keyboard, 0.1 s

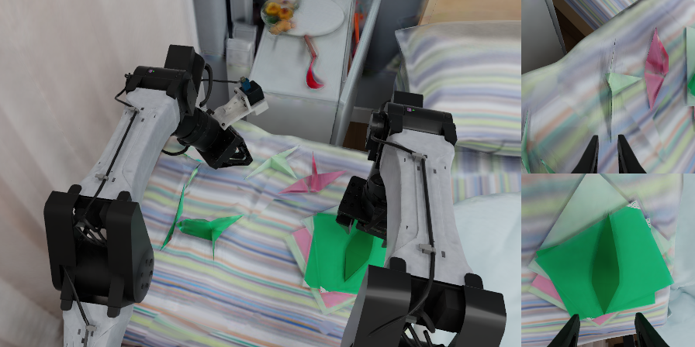R 164 621 303, 0 100 0, 91 0 -42, 53. L -31 652 471, 59 80 11, 49 -25 -84, 20. Camera 701, 0 83 55, 100 0 0

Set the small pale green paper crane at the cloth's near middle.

L> d1 w1
